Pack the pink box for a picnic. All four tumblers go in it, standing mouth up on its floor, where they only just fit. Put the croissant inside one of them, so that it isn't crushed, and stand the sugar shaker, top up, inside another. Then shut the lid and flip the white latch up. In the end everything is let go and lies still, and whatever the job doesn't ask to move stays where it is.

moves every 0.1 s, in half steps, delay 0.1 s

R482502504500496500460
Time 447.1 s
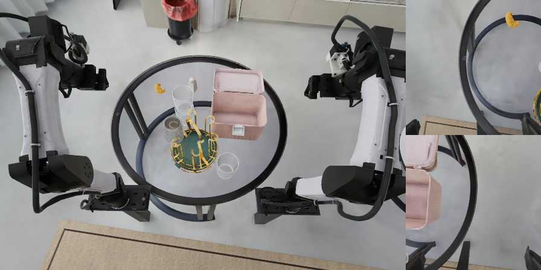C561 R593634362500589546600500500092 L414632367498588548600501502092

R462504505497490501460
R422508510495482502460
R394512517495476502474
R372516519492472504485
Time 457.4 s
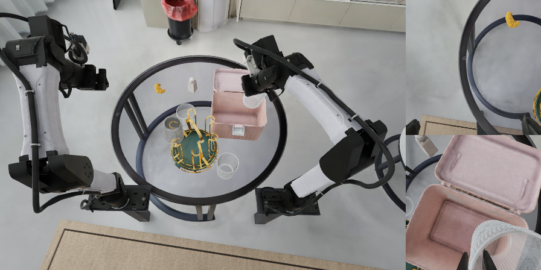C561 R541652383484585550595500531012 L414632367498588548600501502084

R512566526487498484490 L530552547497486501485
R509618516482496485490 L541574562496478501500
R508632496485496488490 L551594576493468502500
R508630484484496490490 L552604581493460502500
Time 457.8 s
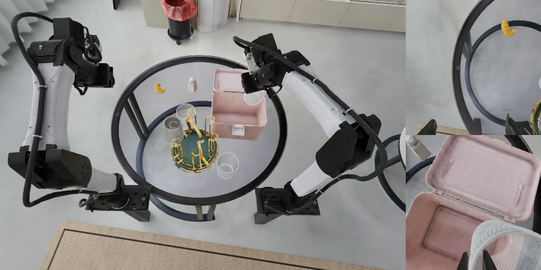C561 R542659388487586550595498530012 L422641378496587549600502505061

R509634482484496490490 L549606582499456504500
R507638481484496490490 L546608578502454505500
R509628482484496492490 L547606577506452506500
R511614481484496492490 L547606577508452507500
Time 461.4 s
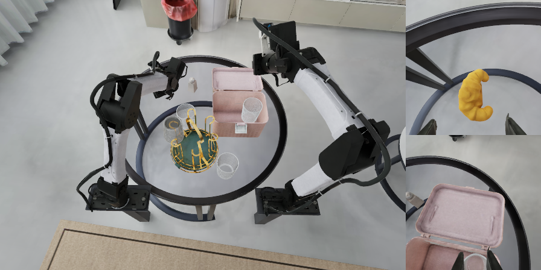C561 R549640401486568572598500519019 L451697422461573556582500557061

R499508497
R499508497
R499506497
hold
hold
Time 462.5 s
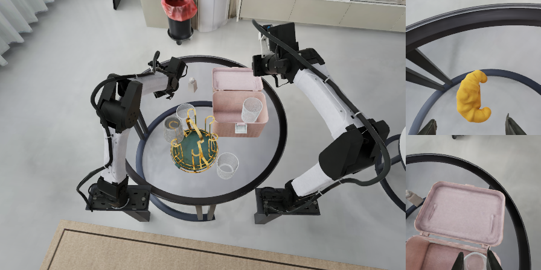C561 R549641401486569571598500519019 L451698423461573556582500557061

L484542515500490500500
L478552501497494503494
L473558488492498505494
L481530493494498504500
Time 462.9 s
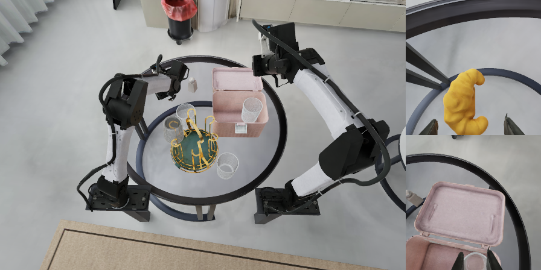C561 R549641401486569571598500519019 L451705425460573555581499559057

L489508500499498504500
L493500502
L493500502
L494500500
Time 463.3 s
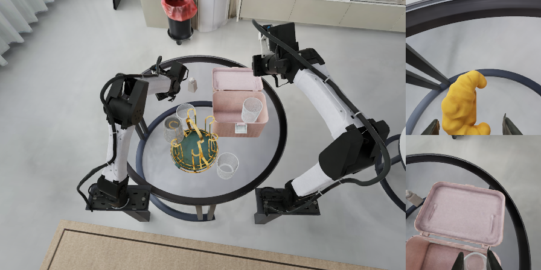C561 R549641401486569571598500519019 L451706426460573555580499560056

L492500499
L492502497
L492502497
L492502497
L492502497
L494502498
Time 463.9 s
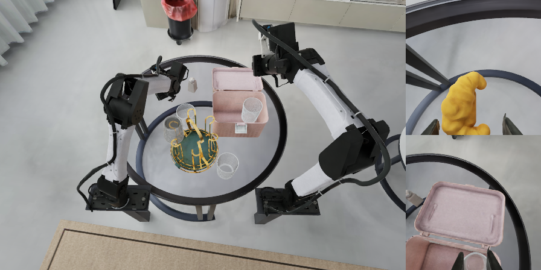C561 R549641401486569571598500519019 L450706426459573555580499560056

L494502498
L496502499
L496502499
hold
hold
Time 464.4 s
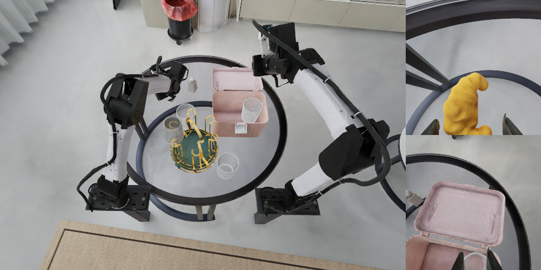C561 R549641401486569571598500519019 L450706426459573555580500560056

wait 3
L501500498500500500495
L501500498500500500495
L501500498500500500494
L501500498500500500494
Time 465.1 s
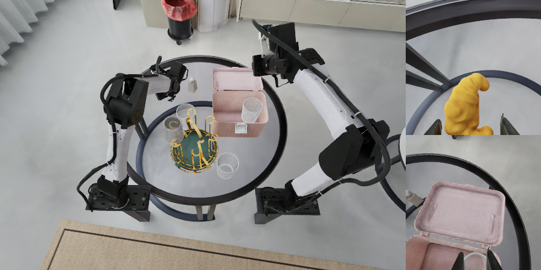C561 R549641401486569571598500519019 L450706426459573555580500560051

L501500498500500500494
L501500498500500500494
L501500498500500500494
L501500498500500500494
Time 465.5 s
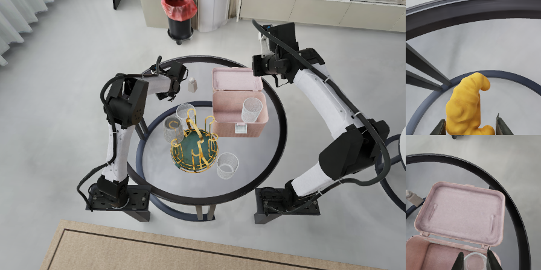C561 R549641401486569571598500519019 L450706426458573555580500560042

L500500500500500500494
L501500498500500500494
L501500498500500500495
L500500500500500500507
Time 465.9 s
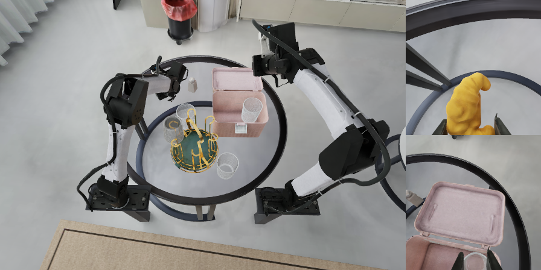C561 R549641401486569571598500519019 L450706426458573555580500560040

L501472496
L500444494500502500500
L516422487496516501500
L534402483494528500500
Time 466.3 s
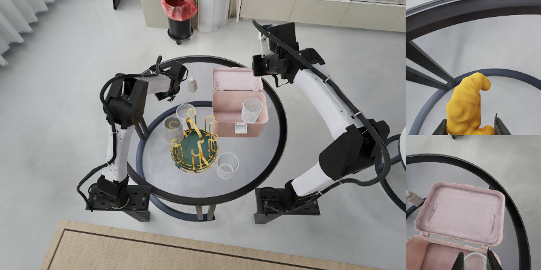C561 R549641401486569571598500519019 L448706422456574550580507559040

L562374469485550501500
L585358452477570504500
L608348444471586502500
L617344443470592502500
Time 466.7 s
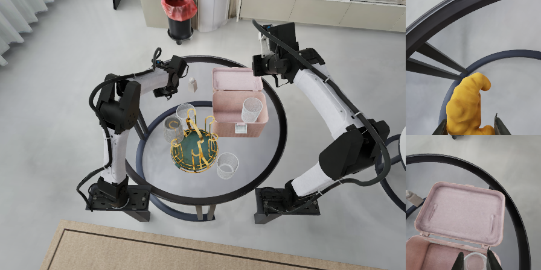C561 R549641401486569571598500519019 L453693414463580547590519539040

L617350436471596504500
L617358430473598503500
L619368420478602507500
L619374413483604506500
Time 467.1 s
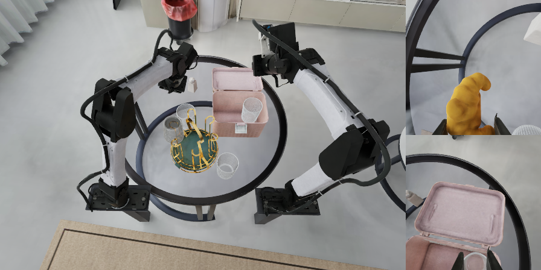C561 R549641401486569571598500519019 L470672400478589539594530483040

L620382403489606507500
L620388399491608507500
L618398392497610508500
L617406389502612507500
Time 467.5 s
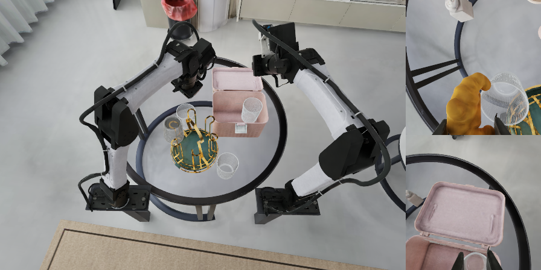C561 R549641401486569571598500519019 L487660384491592538567534434040

L611418383503612510500
L603424382503612510500
L593438385502612511500
L584448386501612515500
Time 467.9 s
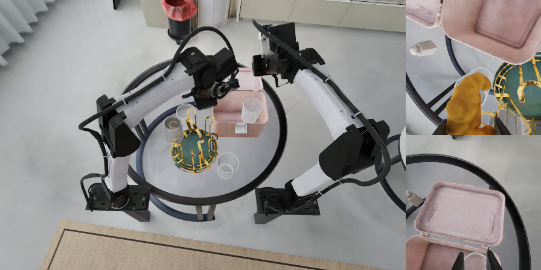C561 R549641401486569571598500519019 L502653368501592539524537410040

L572460390502612518500
L568472395499612521500
L555494401499612527500
L551508408498610529500
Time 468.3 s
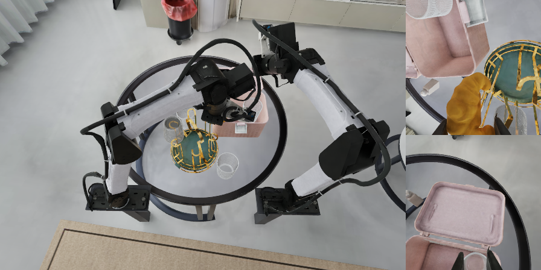C561 R549641401486569571598500519019 L512650352509593535468536413040

L543532411496610535500
L536546413494610540500
L529554415494608545500
L525560413494608547500
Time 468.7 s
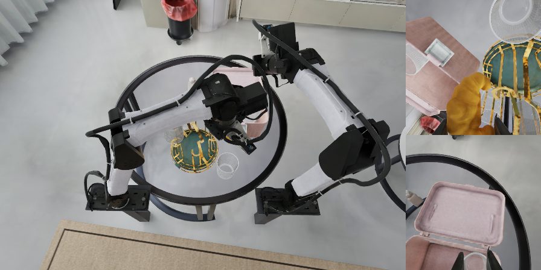C561 R549641401486569571598500519019 L519654339508595531417523449040

L522562423492594540500
L517560436491580535500
L512558455491552524500
L511558470491534518500
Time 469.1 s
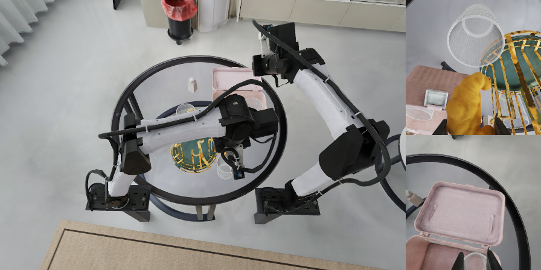C561 R549641401486569571598500519019 L521662331500596528402505483040

L508542479492518510500
L507524481492510504500
L507512481494506500500
L509508482494506498500
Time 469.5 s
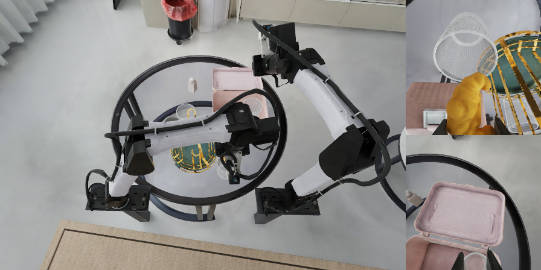C561 R549641401486569571598500519019 L521667330496596527400498492040

L509506482494504498500
L507506481494504498500
L506504483494504498500
L504504489
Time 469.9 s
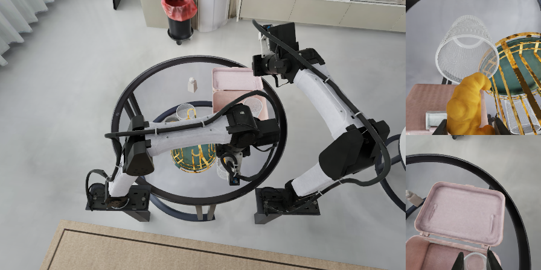C561 R549641401486569571598500519019 L522668328497596526400498494040

L502500494
hold
hold
hold
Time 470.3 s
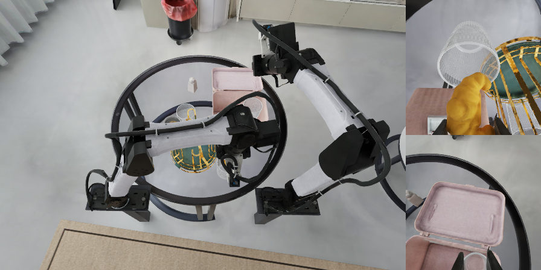C561 R549641401486569571598500519019 L522669327497597524400498495040

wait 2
L503502499508498496500
L505506498515496495500
L503526497517496495500
L499538504515496495500
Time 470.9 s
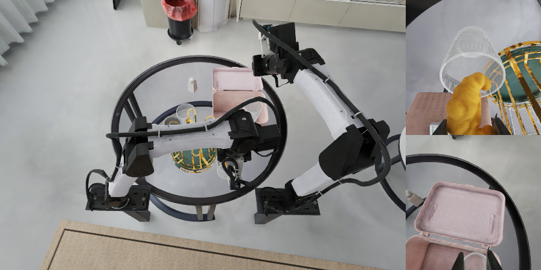C561 R549641401486569571598500519019 L524674325498596526400499496040

L492542510510494497500
L491540512507494498500
L495538509507494498500
L495540509506494502500
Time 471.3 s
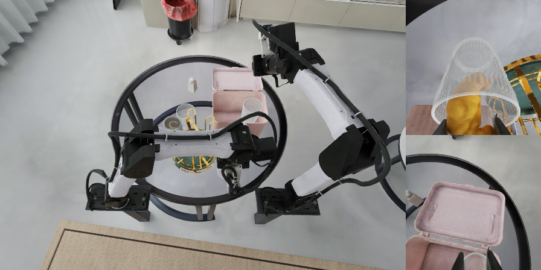C561 R549641401486569571598500519019 L524684326498596528400499496040

L493530508506494502500
L497524508506496500500
L497516508
L494510506503498503500
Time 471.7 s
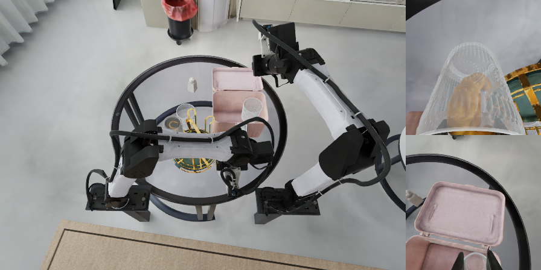C561 R549641401486569571598500519019 L524688327498595530400500495040

L493508502501498503514
L493508502501498503507
L491512501
L491516501500498506500
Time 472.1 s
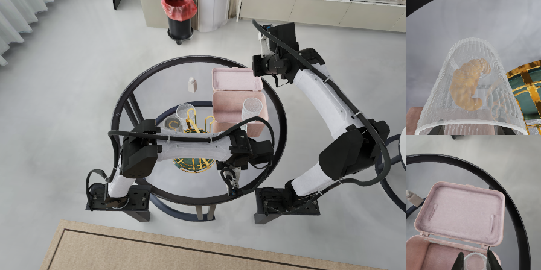C561 R549641401486569571598500519019 L525687327499595531400501495046

L492516499500498506500
L492516499
R484508498496492499500 L492516499
R469516497493486495500 L492516499
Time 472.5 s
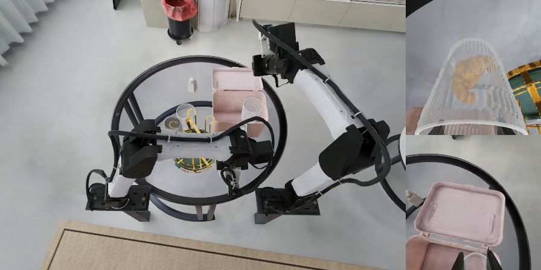C561 R549641401486569571598500519019 L524687327499595531400501495046

R438532494486474493500 L496488501501498498500
R407546492479462488500 L497460501502500490500
R378558496476450485500 L492426504501496479500
R365564496476442485500 L486394508500492470500
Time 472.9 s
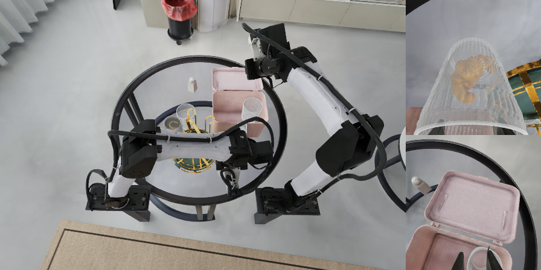C561 R541646398481575564595498531019 L523687327499595531400500495046

R360564494478440485508 L475358510492478459500
R359564489480438486508 L462338510482464451500
R360564487481438487505 L445332516473450445500
R361566485483438489500 L439334516466444443500
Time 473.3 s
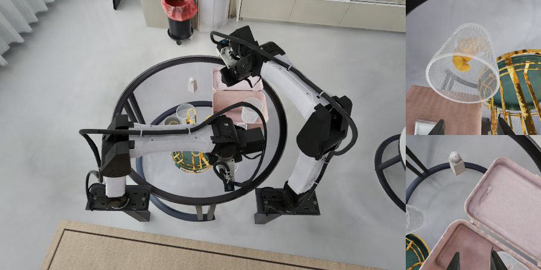C561 R520656396472584545581496558026 L518672327508596527402513484046

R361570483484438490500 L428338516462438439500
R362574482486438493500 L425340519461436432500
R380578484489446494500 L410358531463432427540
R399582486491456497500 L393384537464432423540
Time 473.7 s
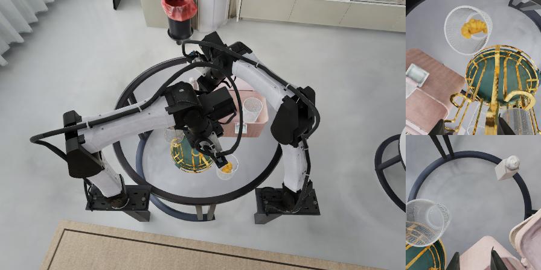C561 R498667394465589528560498580027 L504653332526595515419530449056

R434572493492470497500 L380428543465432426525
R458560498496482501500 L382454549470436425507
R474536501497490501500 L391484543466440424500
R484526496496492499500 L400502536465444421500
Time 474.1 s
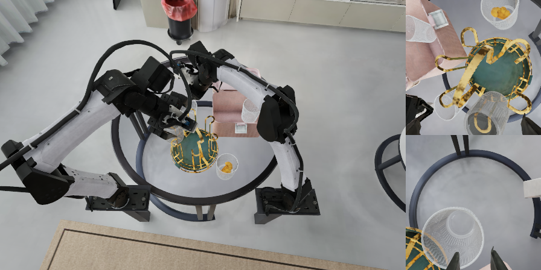C561 R489675394462590523549499587027 L479648345554582519469541414091

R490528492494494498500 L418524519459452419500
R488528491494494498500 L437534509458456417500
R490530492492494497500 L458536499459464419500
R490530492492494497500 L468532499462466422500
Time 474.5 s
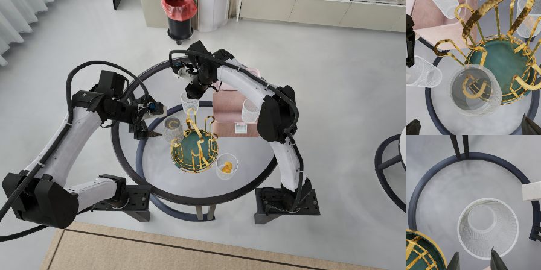C561 R489676394462590522549499587027 L464660350571567522509522403091

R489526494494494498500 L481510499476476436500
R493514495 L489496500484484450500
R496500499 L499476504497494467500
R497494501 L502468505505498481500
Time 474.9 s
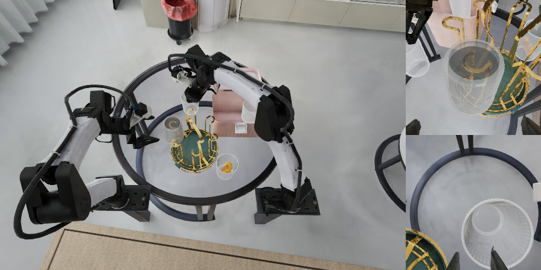C561 R488680392463591518546501589027 L459670349585548523528496404091

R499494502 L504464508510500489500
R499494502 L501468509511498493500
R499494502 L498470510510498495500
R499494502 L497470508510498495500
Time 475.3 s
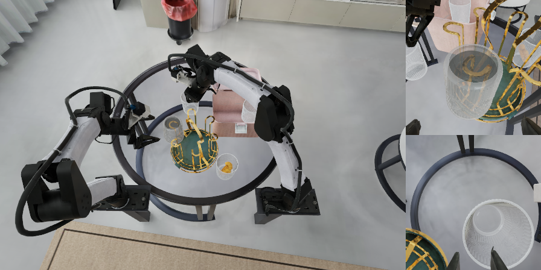C561 R487680392463591518546501589027 L460669349586545523528494404091

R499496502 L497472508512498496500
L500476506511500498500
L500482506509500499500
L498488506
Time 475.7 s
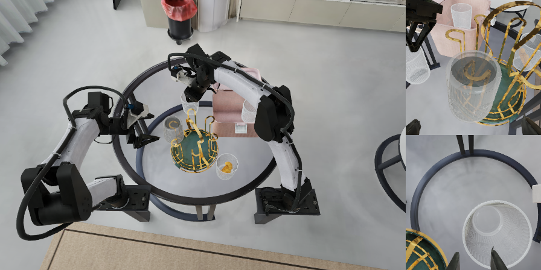C561 R487679393462591519546501589027 L460666349587543524528497404091

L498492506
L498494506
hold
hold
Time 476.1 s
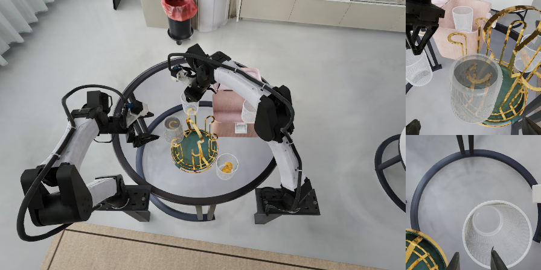C561 R487679393462591519546501589027 L460665350587542525529498404091

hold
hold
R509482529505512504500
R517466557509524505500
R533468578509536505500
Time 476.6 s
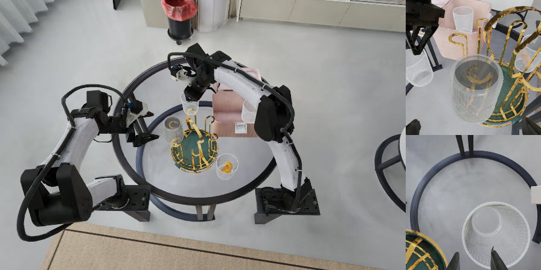C561 R486676394460589521547500588027 L460665350587542525529499404091

R553486589504548501500
R555518577497546497500
R543538563496538494500
R527568536492524493500
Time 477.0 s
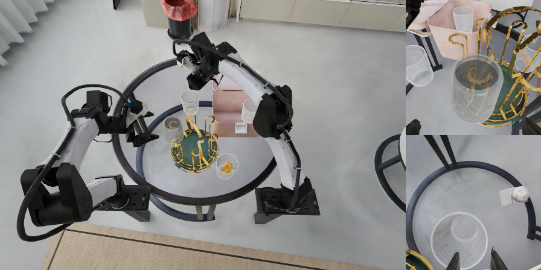C561 R491674405463588529561500579027 L460665350587542525529499404091

R519588518491516490500
R517570512494512494494
R521556506496510494494
R513550498496506494500
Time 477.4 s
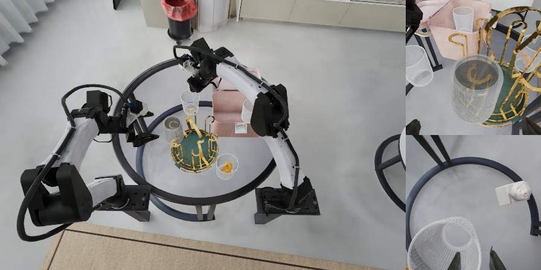C561 R491682407465589529565501576023 L460665350587542525529499404091

R508550490494502494500
R506534494496502494500
R511528498496504494500
R513524500498504495500
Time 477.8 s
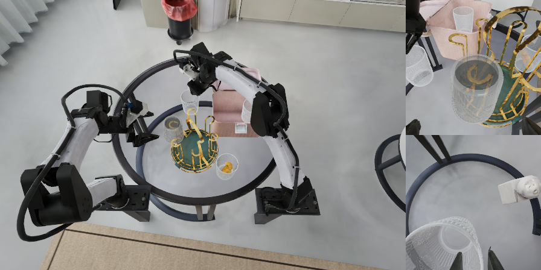C561 R491686407466590528565501576022 L460665350587542526529499404091

R513524500498504495500
R513524500498504495500
R513524500498504495500
R511520500498504495500
R508512501
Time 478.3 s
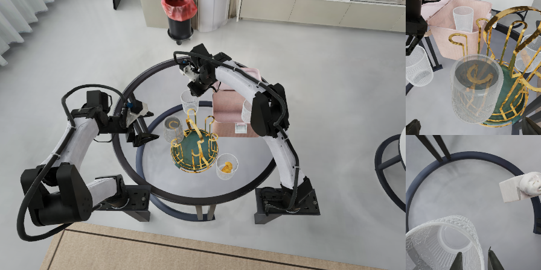C561 R492687406467590527565501576022 L460665350587542525529499404091

R506508502
R504506501
R502506501
R500504500
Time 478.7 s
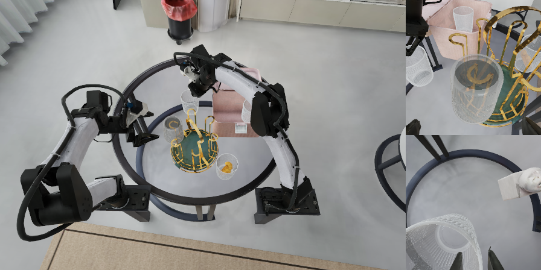C561 R492688406468591527566501575022 L460665350587542525529499404091

hold
hold
R500502500500500500479
R500502500500500500479
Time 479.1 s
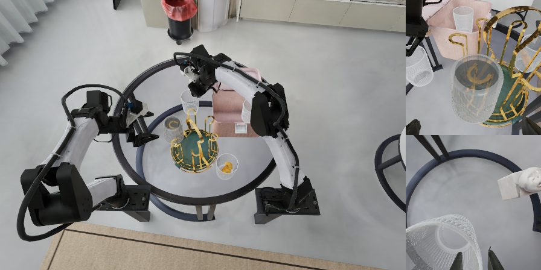C561 R492688407468591528566501575011 L460665350587542525529499404091

R501502498498500499490
R501502498498498499490
R501502498500498500490
R497472501
R497442503503500503490
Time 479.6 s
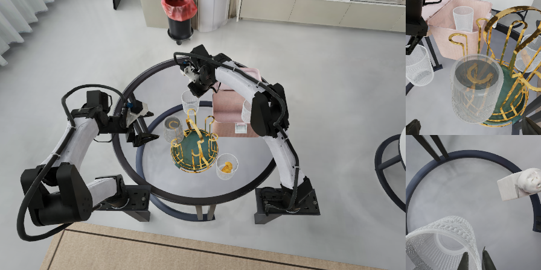C561 R492688406468591527566501575011 L460665350587542525529499404091

R499418502505500508490
R502396501510500514490
R508356490513498524490
R516314480514498533490
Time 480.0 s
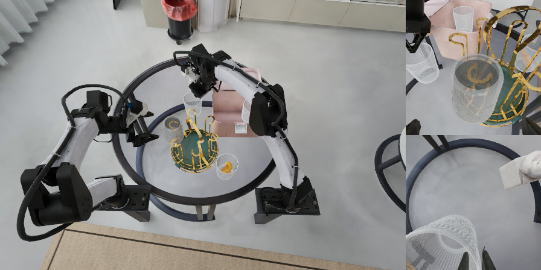C561 R495688404472594522566502575011 L460665350587542525529499404091

R531272467518500538491
R542252456521500542491
R560270441519500537491
R573304429513500528491
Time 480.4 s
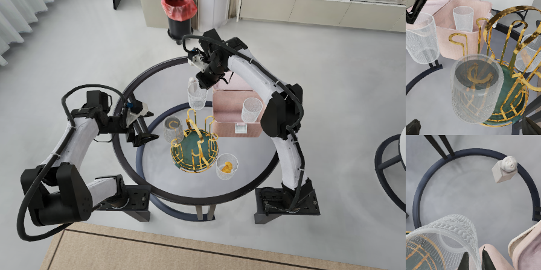C561 R503662399463589526568507573011 L460665350587542525529499404091

R598364423509498512491
R613408424507498498491
R608446433508494490491
R594468447511492487491
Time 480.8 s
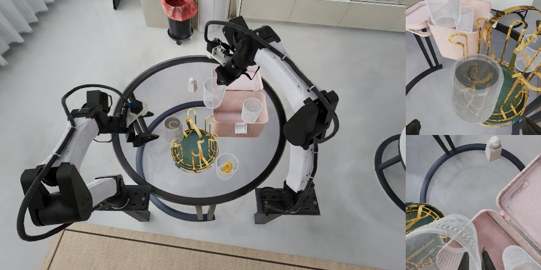C561 R520653387467591523570507571010 L460665350587542525529499404091

R559482466515492493491
R535490479515494499491
R514474490515496505491
R509458493514496507491
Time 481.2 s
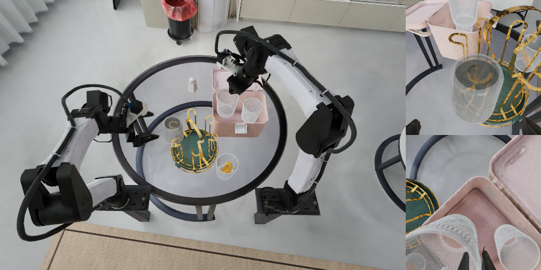C561 R527658383472594522568503573010 L460665350587542525529499404091

R505444498518498509491
R503444497517498511491
R504444495516498510491
R504442495516498510491
